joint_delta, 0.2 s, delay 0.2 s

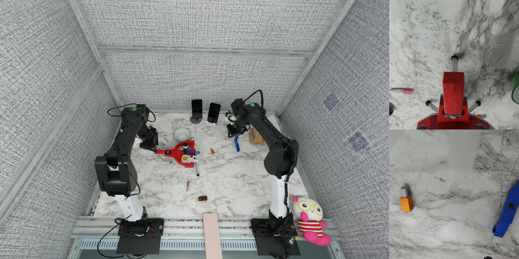R joints 18 127 122 -76 -6 -2, 440 -150 139, 13 13 -98, 35 -93 -8, 26. L joints 1 104 98 -84 15 -88, 332 263 180, 0 -25 -97, 100 -3 1, 37. Camera -100 82 882, 62 -2 -79, 0 -100 2

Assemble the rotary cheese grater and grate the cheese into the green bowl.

R464544563407538556501 L500500500500500500501
